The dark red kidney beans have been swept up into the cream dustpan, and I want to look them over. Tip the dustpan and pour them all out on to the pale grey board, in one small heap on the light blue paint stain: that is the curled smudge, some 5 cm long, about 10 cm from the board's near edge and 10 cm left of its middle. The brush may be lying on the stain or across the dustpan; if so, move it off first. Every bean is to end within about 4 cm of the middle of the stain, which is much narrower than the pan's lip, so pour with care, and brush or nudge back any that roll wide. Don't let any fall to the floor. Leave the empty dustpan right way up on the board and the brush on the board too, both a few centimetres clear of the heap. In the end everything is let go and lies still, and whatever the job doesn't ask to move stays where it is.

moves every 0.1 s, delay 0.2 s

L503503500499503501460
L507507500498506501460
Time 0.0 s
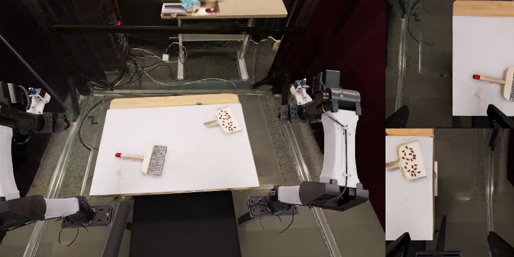C559 R595655355497591542600500507094 L371653345497589546600499507095

L515515500496513503475
L523520500495519505495
L532528500494528508500
L537531500493534509500
L542535500493540511500
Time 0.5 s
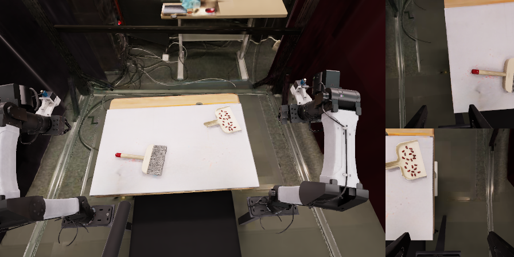C559 R595655355497591542600500507094 L377660345501592540600501494051

L544537501493543511500
L545541501493546512500
L544543502492546512500
L543543503492547511500
L543543503493547510500
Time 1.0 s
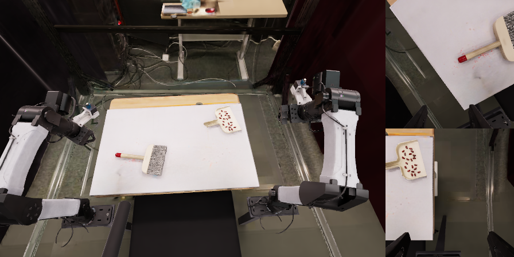C559 R595655355497591542600500507094 L395676344508597525582508444051

L543543502493547510500
L544543501493547510500
L542543501493545509500
L538544501493543508500
L530542500494536507500
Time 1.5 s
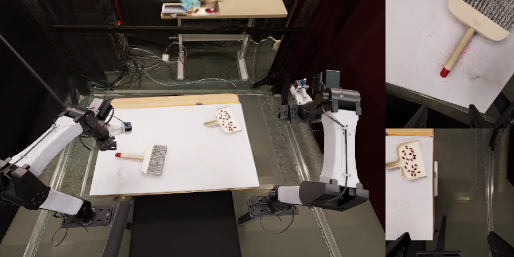C559 R595655355497591542600500507094 L414694344506600508534506406051

L524540499495531506500
L516534498496522504500
L511529498497516503500
L505521498498509502500
L502516497498506501500
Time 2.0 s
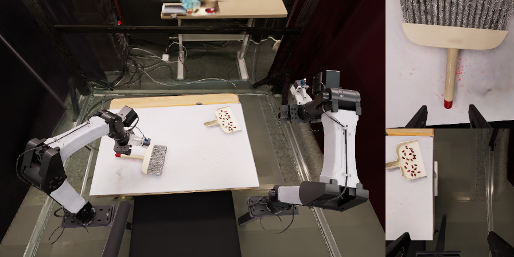C559 R595655355497591542600500507094 L425710345500600500494500400051

L501510496498503501500
L500507495498502501500
L500505494497502501500
L499504493497502501500
L499504492496502501500
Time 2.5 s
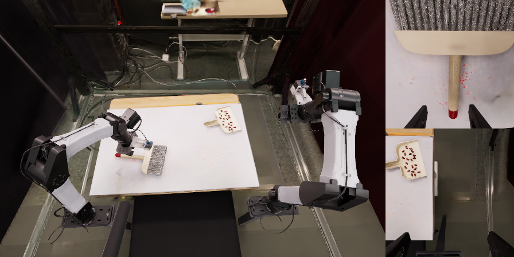C559 R595655355497591542600500507094 L426714346500600501489501401051

L499504492496502501500
L499503492496501502500
L499503492496501502500
L499503492496501501500
L499503492496501501500
L499503492496501501500
L499503492496501501500
L499503492496501501500
L499503492496501501500
L499503492496501501500
L500502493497501501500
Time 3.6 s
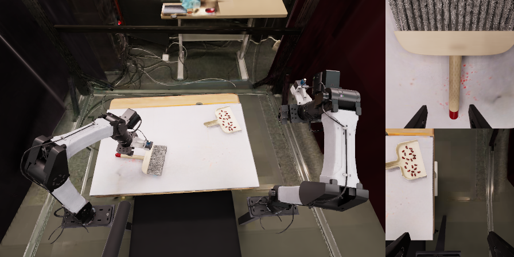C559 R595655355497591542600500507094 L426714346500600501489501401051

L500501495
L500501497
L500501497
L500501498
L500500498
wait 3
L501504499
L501508499
L501518499
L503526500
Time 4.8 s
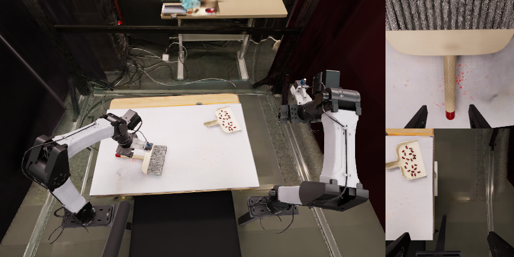C559 R595655355497591542600500507094 L425715345498600498488498401051

L504530502
L506530505502499498500
L506523508504499497500
L507518509504499497500
L506513508504499497500
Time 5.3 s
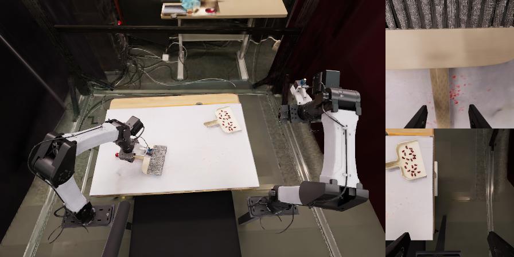C559 R595655355497591542600500507094 L424726342496600495487494401051

L506511507503499497500
L505509505503499498500
L504507505502499498500
L504506504
L504506504
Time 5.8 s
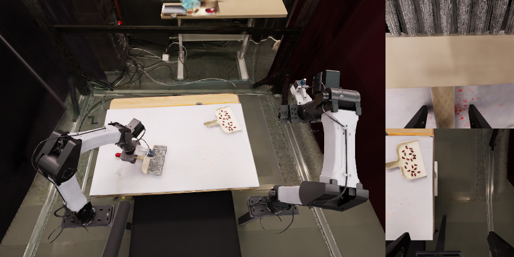C559 R595655355497591542600500507094 L425730343497600496487496401051

L503506503502499499460
L503506503502499499460
L502505500500499499470
L501505499500499500481
L501505499500499500481
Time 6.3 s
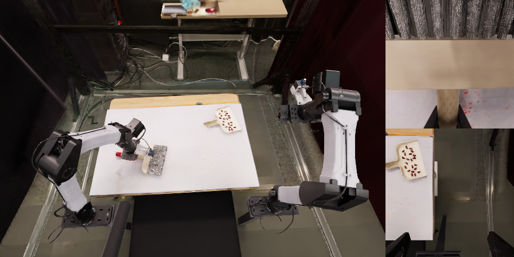C559 R595655355497591542600500507094 L426730344499600499487499401020

L501505499500499500481
L501503499
L501501500
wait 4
L501497500
L501494500
L501486500
L501477500
L501467501
L502458504
L501455511503497498490
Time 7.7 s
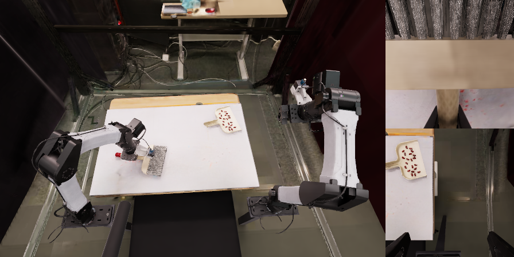C559 R595655355497591542600500507094 L425729343497600496487496401020

L500455516503496497490
L495465526503493498490
L491473533503490498490
L486486544502487499490
L484496551500485499490
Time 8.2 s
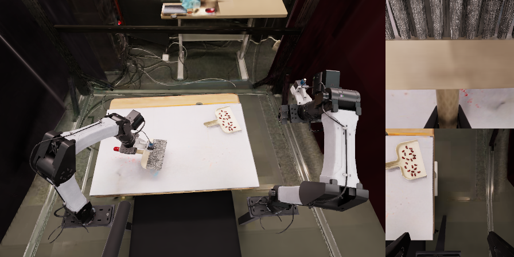C559 R595655355497591542600500507094 L426718348498600498490497401020

L484505551500485499490
L485508548501486499490
L489511536501489499490
L493514528501491499490
R496503503500497500464 L495515519502494499490
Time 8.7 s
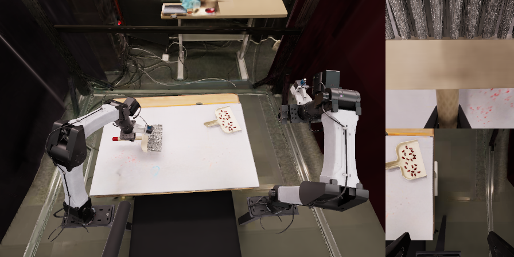C559 R595655355497591542600500507094 L421721367498600497506497400020

R492507506499493500464 L497516515503496498490
R482516513498485499482 L498511514505497498490
R473523521498477499500 L498509511504497498490
R461533530498467499500 L498505509503497498490
R453537537498460500500 L497504508502497499490
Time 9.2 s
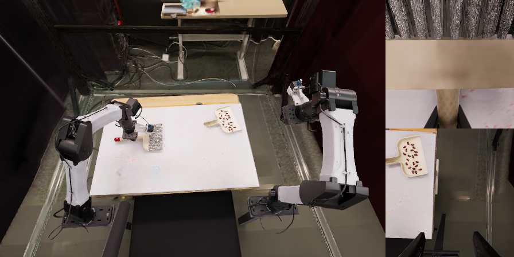C559 R592658356495592538599500514059 L420729370498600496511496401020

R446542543500453501500 L496503506501497499490
R442543546501449502500 L495502504
R440545546503447503500 L495500503501498499540
R438544546504447505500 L495498503501498499540
R437540547506446507500 L495498503501498499531
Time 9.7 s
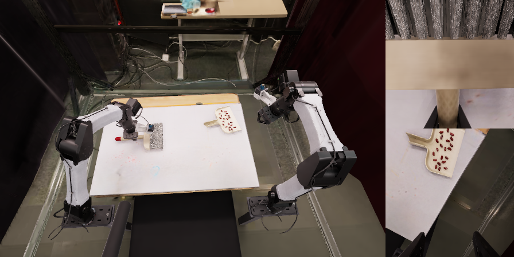C559 R574677369479595522579503561059 L421730372499600498511498401024

R436536548508446510500 L495498505
R437535545509448511500 L495494506
R438536539507450512500 L495490506
R443536530506457512500 L495479506
R449535521504463511500 L495468506
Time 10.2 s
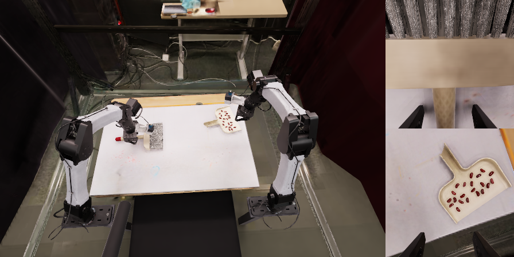C559 R552698388465594504526506596059 L421730371499600497511497401059

R461529508502472509500 L495454506502497499500
R468522503501480508500 L494444507503496499500
R478513498500488506500 L488437502505491498535
R483508497500493505500 L482433496506486497535
R488503498500496505500 L471431488508477495518
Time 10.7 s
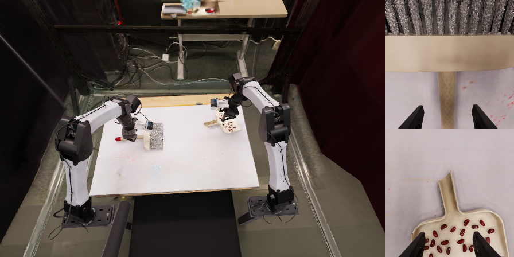C559 R537713396458591493488502599059 L421723372499600496512496401068

R491502498499497504500 L465432484510470494500
R493502496498498504500 L456432476512461492500
R493502495497498503500 L452432473513455491500
R493502495497498503500 L449431472514451490500
R493502495497498503500 L449430473516450489500
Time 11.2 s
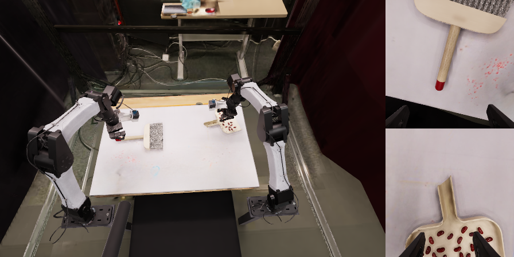C559 R535714397457590494485500599059 L409700366503600506542504409094

R494502495497498503500 L449432471516449488500
R494502495497498503500 L449433469515449487500
R494502495497498503500 L451435469515451487500
R494502495497499503500 L452436470515453487500
R494502495497499503500 L460440475515459489500
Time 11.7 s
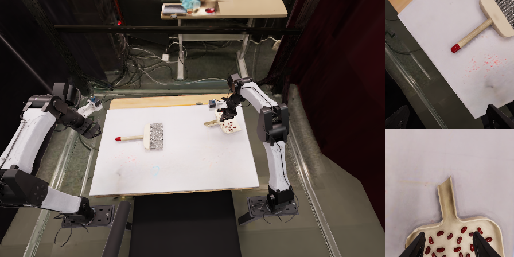C559 R535714397457590494484500599059 L388676355504596527588509453094

R494502495497499503500 L465445478515465490500
R495502495497499502500 L477458483512474492500
R495503495497499502500 L483467487509481494500
R495503495497499502500 L491476492507489497500
R495503495497499502500 L495481496507493499500
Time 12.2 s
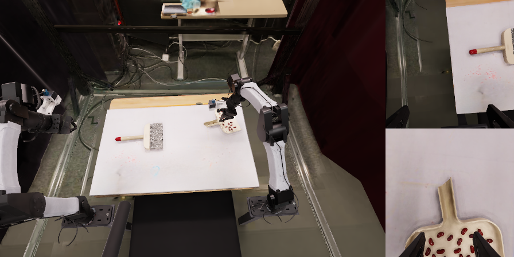C559 R534714397456590493484500599059 L373659346499592540600501499094

R496503495497499502500 L497485498506496500500
R496502496497499502500 L497485499507497501500
R496503495497499502500 L496485499507497501500
R496502496497499502500 L496485499507498502500
R496501496 L496485499507498502500
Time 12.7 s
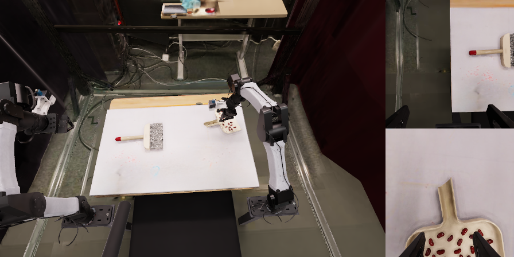C559 R534714397456590493484500599059 L373657345500592540600498505094

R496501496 L496485499507498502500
R495501497 L496485499507498502500
R496501497 L496485499507498502500
R496501497 L496485499507498502500
R496500497 L496486500506498502500
R496500497 L497489502505498501500
R496500497 L497493504503499501500
R496500498 L497497503
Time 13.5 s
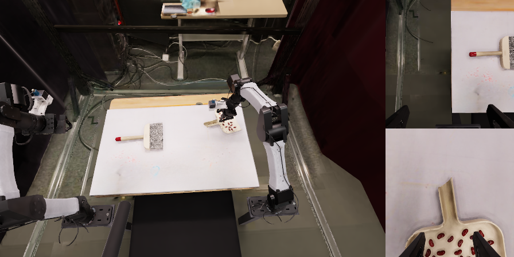C559 R534714396456589492484501599059 L372655344498590543600499506094

R497500498 L498497503
R497500498 L498497503
R497500497 L498497503
R497500497 L498497503
R497500497 L498497503
R497500497 L498497503
R497500497 L498497503
R497500498 L498498503
R498500498 L498499502
L499500502
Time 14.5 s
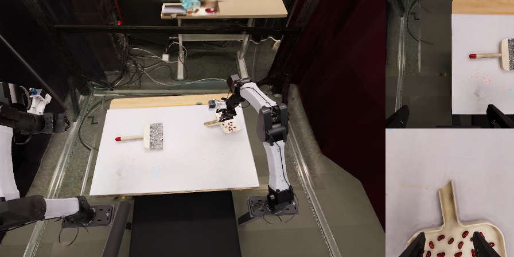C559 R533714396455589492484501599059 L372654344498589545600499507094

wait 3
R498503500
R497506500
R493514500
R489522499
R487530497
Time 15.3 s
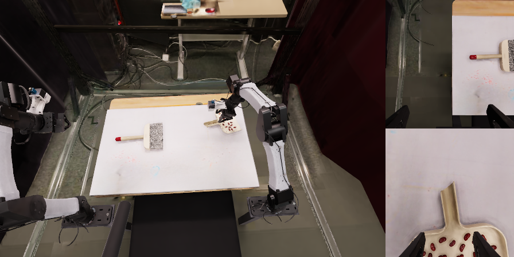C559 R532714396455589491483502599059 L372653345497589546600499507094

R486534497
R489532499
R492528502
R495522502
R497519502
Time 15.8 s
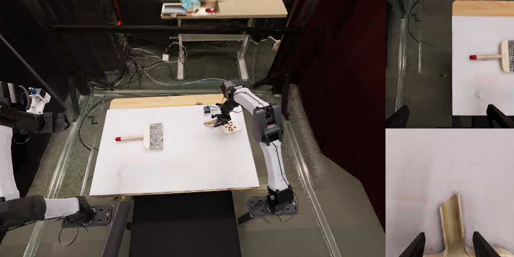C559 R527724394455589489481503598059 L372653345497589546600499507094

R498515501
R499513500
R500510499500501499495
R501509499499501499495
R502508498499501499494
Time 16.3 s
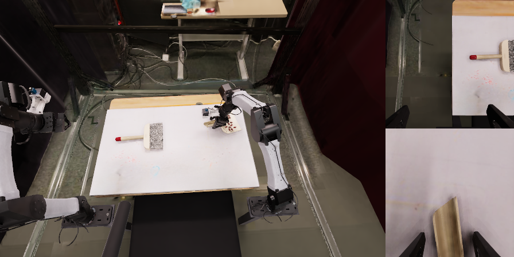C559 R526728395454588490482501598058 L372653345498589545600499507094

R502508498499501499494
R502507498499501499494
R502507498499501499494
R502507498
R502507498
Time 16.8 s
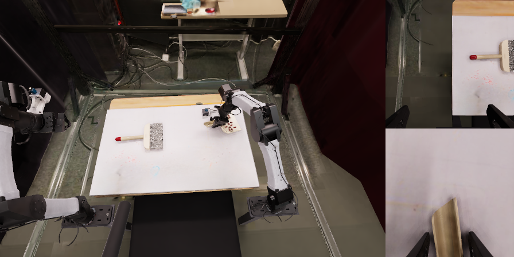C559 R526729395454588490481501598047 L372653345498589545600499507094

R502507498
R502507498
R502506498
R502506498499501498495
R503506498499501498495
R503506498499501498494
R503506499500501498494
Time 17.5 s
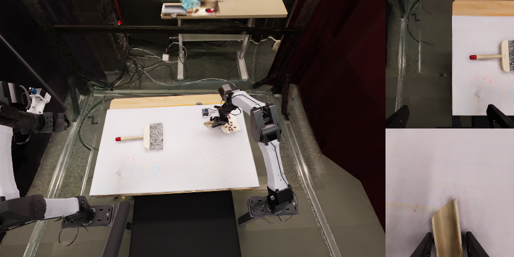C559 R526729395454588490482501598041 L372653345498589545600499507094

R503506499500501498494
R503506499500501498494
R503506500500501498494
R504506500500501498494
R504506499500501497494
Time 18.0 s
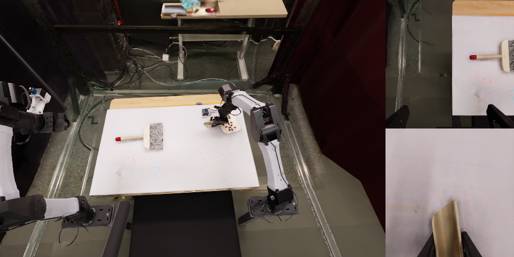C559 R525729395453588490482502598030 L372653345498589545600499507094

R505506499500501497494
R505506499500501497495
R505506499500501497495
R505504499500501497507
R505500499500501497500
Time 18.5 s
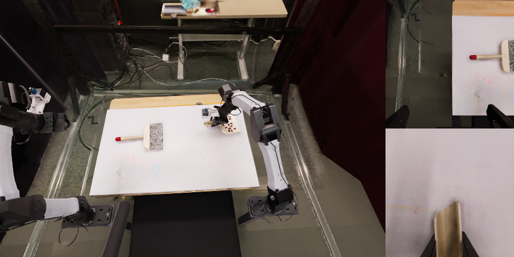C559 R525729395453588490482502598027 L372653345498589545600499507094

R505500499500501497500
R505501499500501497500
R505501499500501497500
R505500499500501497500
R505501499500501497500
R505501499500501497500
R505501499500501497500
R505500499500501497500
R505501499500501497500
R504500499500501497500
R505501499500501497500
R505501499500501497500
R504501499500501497500
R504500499500501497500
R505501499500501497500
R505501499500501497500
R504500499500501497500
R504501499500501497500
R505501499500501497500
R505501499500501497500
R504500499500501497500
R503491498500501496490
R501481496501500495490
R498472495502499494490
R495463494503499493490
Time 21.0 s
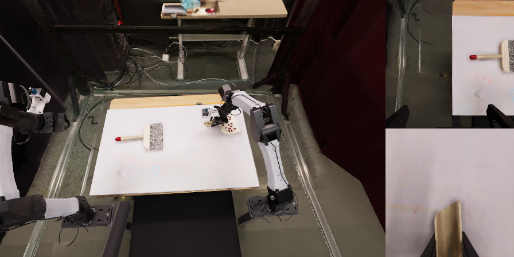C559 R525729394453588490482502598026 L372653345498589545600499507094

R491455492506497494490
R487447493509497496490
R482442491513496499490
R477442488515495501490
R471449481516492502490
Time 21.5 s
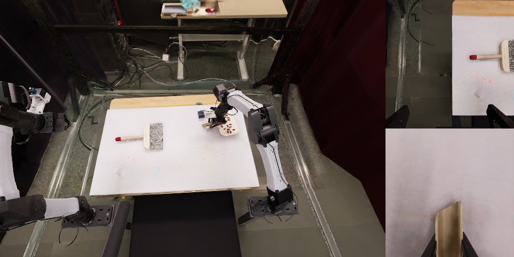C559 R522724389461591488478504597026 L372653345498589545600499507094

R467457478517491503490
R461465475517490504490
R458468474518489506490
R454469474518488508490
R451469473518488509490
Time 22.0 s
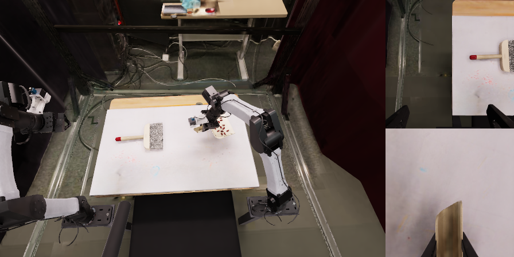C559 R510715376463593493464493593026 L372653345498589545600499507094

R447468472516487510490
R445469469515487510490
R444469467514486510490
R445470464512486510490
R445469463511486510490
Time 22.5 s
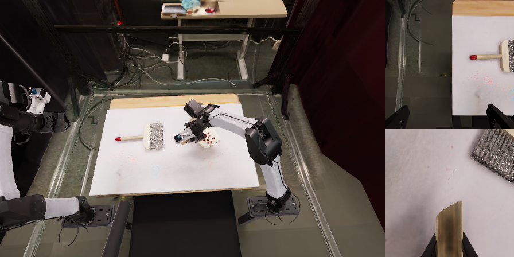C559 R490713358459591495446480582026 L372653345498589545600499507094

R445469463511486511490
R443469464510486511490
R441471464510485511490
R442477465508485511490
R446483464507485509490
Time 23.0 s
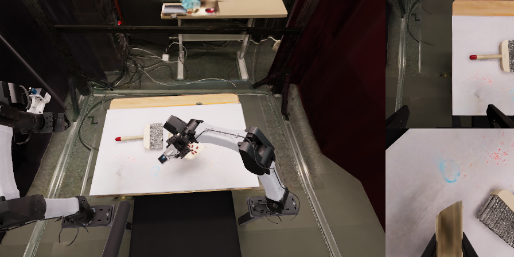C559 R471709337455589491430471566026 L372653345498589545600499507094

R450485464506485509490
R451483464506485509490
R454482465506485509490
R456482466505485509490
R461484468504485509490
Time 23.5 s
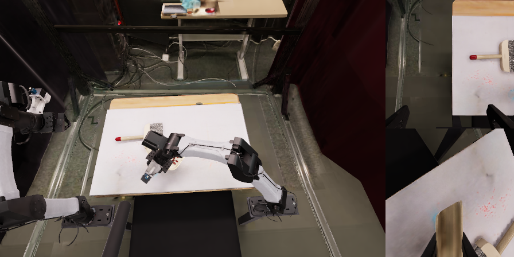C559 R452708319452586486421463548026 L372653345498589545600499507094

R465487469503486508490
R469488471503487508490
R470489472502487508490
R474490475501488508490
R476490478501489509490
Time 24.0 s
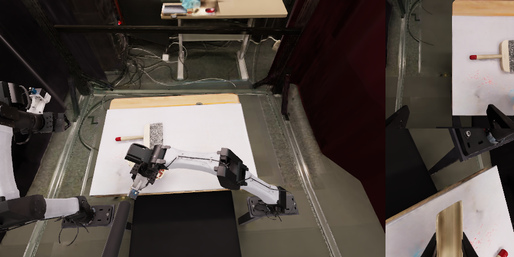C559 R438709306450584481416457532026 L372653345498589545600499507094

R482492483500491509490
R483491486500492509490
R483490490499493511490
R482491492499494512490
R483492493498495512490
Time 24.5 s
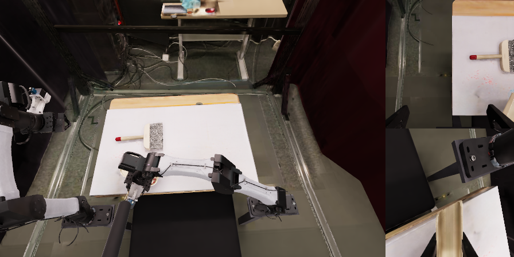C559 R433712298450583475414455523026 L372653345498589545600499507094

R485493493497495512490
R486491494497496513490
R486489495497496514490
R486480497498497513490
R483467499499498514490
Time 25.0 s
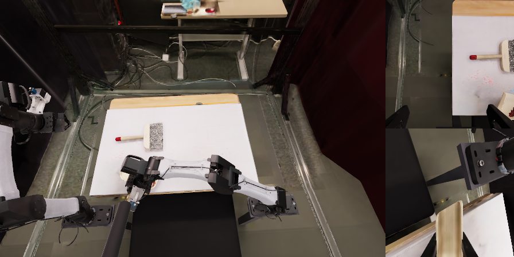C559 R432719295448580471415453522026 L372653345498589545600499507094

R485468500500498512490
R488470500500498510490
R489471501500499510490
R490471501500499509490
R490471501500499509490
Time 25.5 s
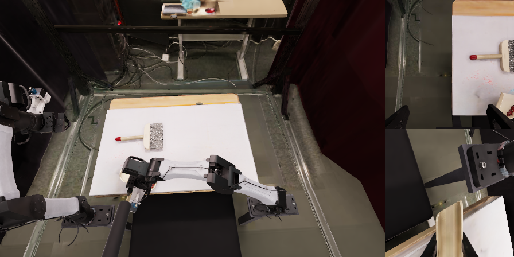C559 R431720295446578469416450522026 L372653345498589545600499507094

R490471501500499509490
R490471501500499509490
R490471501500499509490
R490471501500499509490
R490471501500499509490
R491472501500499508490
R493474501500499507490
R495477500500499506490
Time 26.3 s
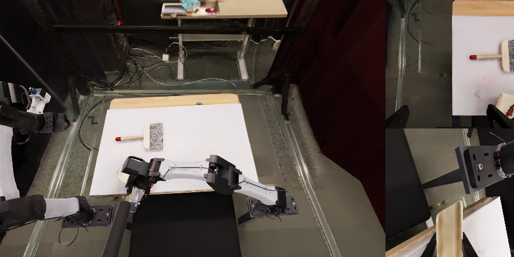C559 R430719295444577469417448521026 L372653345498589545600499507094

R496483501500499504490
R497486501501500503490
R498488501
R498488501
R498488502
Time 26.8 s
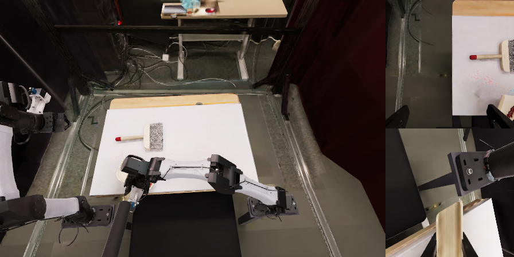C559 R429715294441574468419445521026 L372653345498589545600499507094

R498488502
R498488502
R498489502
R498492502
R499496502
R499499502
R499500502
hold
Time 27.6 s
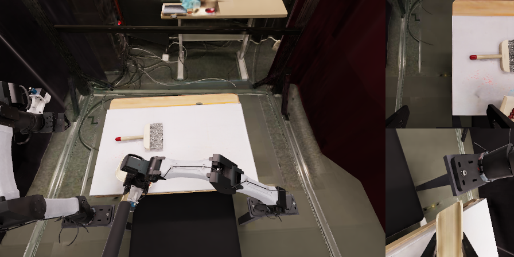C559 R429713294440573468420444521026 L372653345498589545600499507094

R500497503496500502490
R501495504491500505490
R502492504487500506490
R502489507485501507490
R499484508485501509490
R499482506484501509490
R498481505485500508490
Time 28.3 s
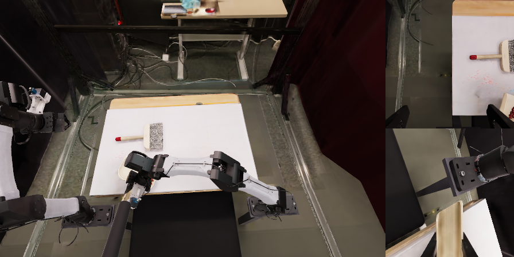C559 R430712296437568461422443527026 L372653345498589545600499507094

R498481505485499507490
R499483506485499506490
R501485506486499505490
R502487506486499504490
R502487505487499504490
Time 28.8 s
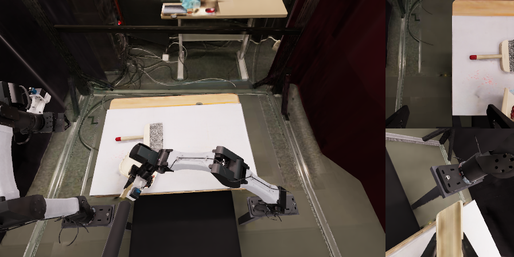C559 R430707299432555452427442537026 L372653345498589545600499507094

R502487505489499503490
R502489504490499503490
R502491503492499502490
R502492503492499502490
R502493503493499502490
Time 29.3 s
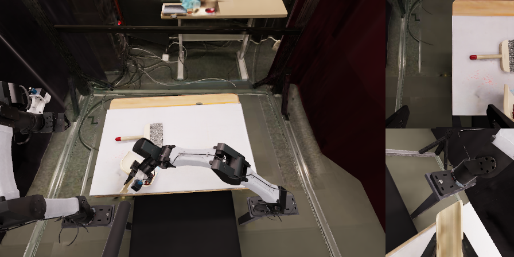C559 R431704301430547447429444544026 L372653345498589545600499507094

R502494504493500501490
R502494504494500501490
R502494504494500501490
R502494504494500501490
R502495504494499501490
